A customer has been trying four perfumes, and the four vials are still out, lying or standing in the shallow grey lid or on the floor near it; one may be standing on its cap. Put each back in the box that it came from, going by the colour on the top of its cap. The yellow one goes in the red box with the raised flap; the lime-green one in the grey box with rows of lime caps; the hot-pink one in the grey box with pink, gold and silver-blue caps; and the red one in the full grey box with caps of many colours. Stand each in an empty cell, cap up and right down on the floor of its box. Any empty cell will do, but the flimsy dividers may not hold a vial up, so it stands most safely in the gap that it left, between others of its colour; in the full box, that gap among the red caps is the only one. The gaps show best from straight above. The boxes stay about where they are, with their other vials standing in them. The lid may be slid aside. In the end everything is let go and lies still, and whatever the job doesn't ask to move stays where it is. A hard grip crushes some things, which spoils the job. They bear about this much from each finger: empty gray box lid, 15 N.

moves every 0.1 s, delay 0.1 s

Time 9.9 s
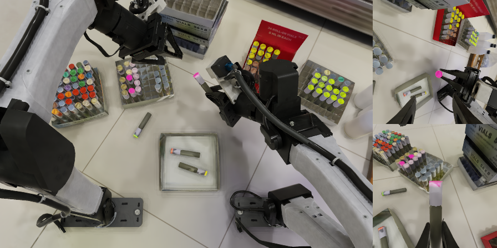C571 R512643321434555551563502578013 L492623330565576498576435489045

R491485493506492505500 L514500493497500495500
R492486493505493505500 L513499493497500496500
R492486494505493505500 L513498493498500496500
R491486494506493505500 L513498493498500496500
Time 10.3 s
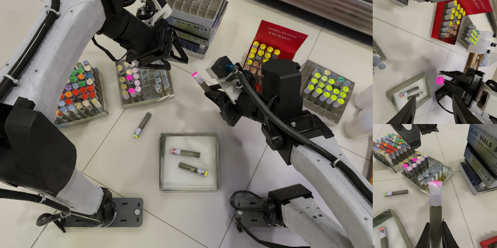C571 R511642321432552551560500580013 L495625329566575496575434491045

R492487494505494505500 L512497493498500496500
R493489493504494505500 L510494495499500496500
R493490493503495504500 L508493496500500496500
R493490493503495504500 L506492496500500496500
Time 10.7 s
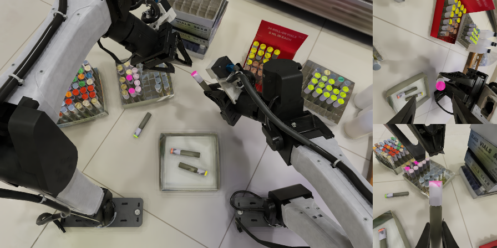C571 R511641321430550551559499581013 L496627328566575495574434492045

R493490494503496504500 L506492496500500496500
R494492495502496503500 L506492496500500496500
R496496496500497502500 L506492496500500496500
R498498497 L505492496
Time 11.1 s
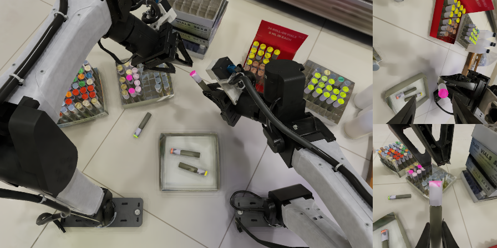C571 R510638320427546550556498583013 L497627328567574494574433492045

R499499499 L503493497
L502496499
hold
hold
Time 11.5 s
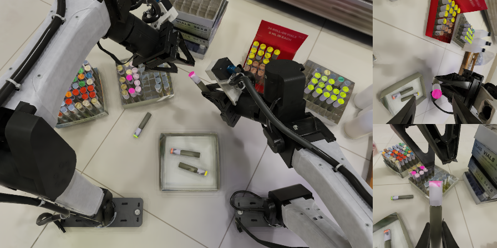C571 R509638319426546549555499584013 L498625327569572495572431492045

hold
hold
hold
L502502499
L504504497
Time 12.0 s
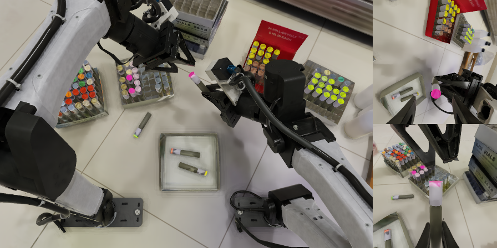C571 R509638319426546549555499584013 L498625327569572495572431492045

L506505496
L506505495
L505504495
L502502497
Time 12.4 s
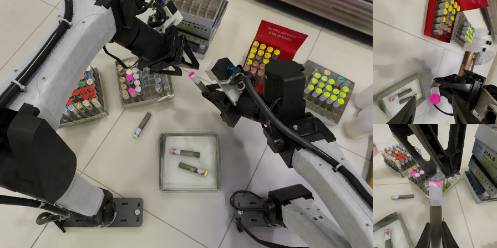C571 R509638319426546549555499584013 L501627326569572494571430491045

L502503497
L503504498
L503505496
L501503498
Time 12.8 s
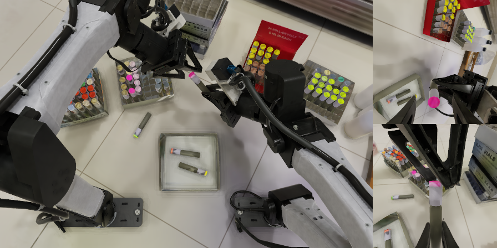C571 R509638319426546549555499584013 L502628325570572494571430492045

L499502499
hold
hold
hold
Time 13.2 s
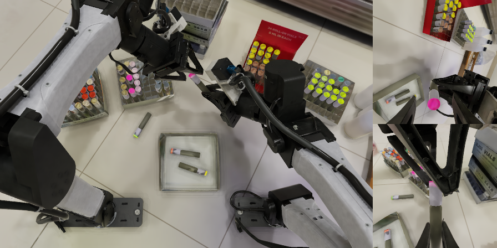C571 R509638319426546549555499584013 L503629324570572494571430492045

hold
hold
hold
hold
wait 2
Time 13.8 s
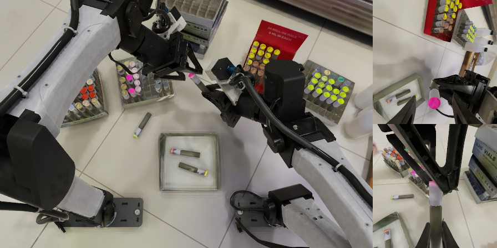C571 R509638319426546549555500584013 L502629325569572495572431492045

hold
L500500500500500500464
L500500500500500500464
L500500500500500500483
